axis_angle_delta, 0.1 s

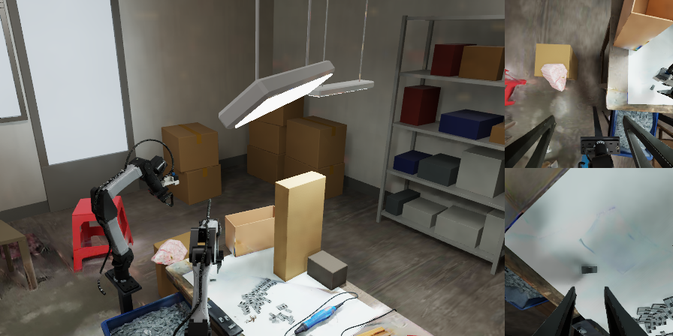R 303 26 54, 2 4 -100, 81 -58 -1, 40. L 276 354 296, 46 0 -89, -2 -100 -1, 93. Camera -526 -1172 1089, 62 70 -35, 75 -67 0

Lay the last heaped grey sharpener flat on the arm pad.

right position: -0.1 -0.2 -1.3; rotation: -0.85 0.52 0.00 7.0; gripper: 4.0
left position: 0.0 0.0 0.0; gripper: 9.3
